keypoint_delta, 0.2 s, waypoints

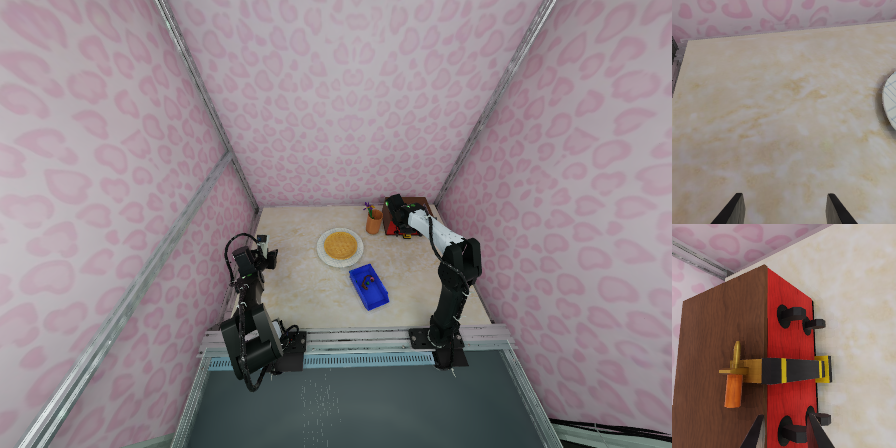R 360 697 589, 60 66 45, -2 58 -82, 23. L -292 736 461, 14 48 87, 99 -1 -15, 42. Camera 887, 0 77 64, 100 1 0

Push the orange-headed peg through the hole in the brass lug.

R493505496497505498498500505 L501500500503500500494499501
